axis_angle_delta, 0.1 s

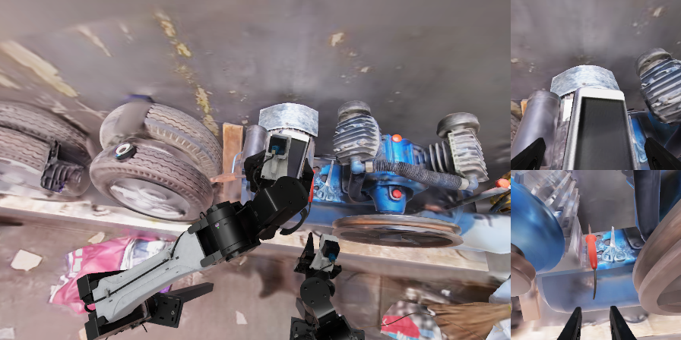R 263 -205 914, 92 1 -38, -4 -99 -14, 28. L 403 -97 1097, 90 -14 -40, -14 -99 5, 94. Camera 178 -101 1580, 37 12 -92, 15 -99 -7

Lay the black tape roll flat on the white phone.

right position: 0.0 0.0 0.0; rotation: 0.18 0.49 0.85 0.1; gripper: 2.7
left position: -1.5 -0.2 2.3; rotation: 0.42 0.90 -0.13 0.6; gripper: 9.5
